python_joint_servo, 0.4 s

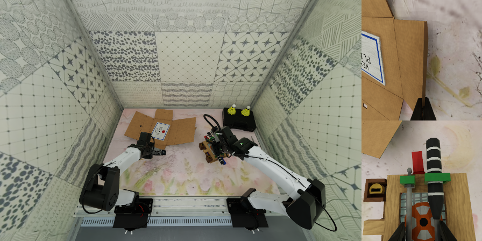R joints 33 71 60 -47 8 11, 276 -154 166, 49 16 -86, 34 -94 2, 38. L joints -11 80 41 -21 -1 88, 313 248 47, 46 -7 -89, -88 13 -46, 2. Camera -94 53 859, 63 0 -77, 0 -100 0
right.servo_j([0.580, 1.238, 1.039, -0.820, 0.138, 0.185])
right.gripper.move(0.038)
left.servo_j([-0.199, 1.403, 0.709, -0.373, -0.026, 1.530])
left.gripper.move(0.002)

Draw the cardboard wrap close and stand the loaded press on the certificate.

right.servo_j([0.534, 1.193, 1.099, -0.840, 0.192, 0.247])
right.gripper.move(0.026)
left.servo_j([-0.562, 1.374, 0.735, -0.553, -0.199, 1.128])
left.gripper.move(0.000)
